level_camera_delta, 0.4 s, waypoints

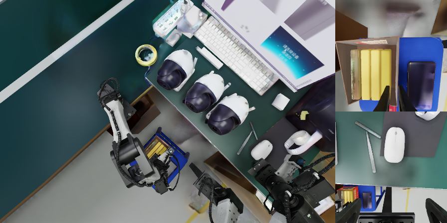R 358 652 -125, 20 96 21, 74 -1 -67, 93. L -32 995 -113, 18 95 25, 74 4 -68, 13. Camera 803, 0 99 15, 100 0 0

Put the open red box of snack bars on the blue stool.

R500500500500500500501 L500447496493501496499
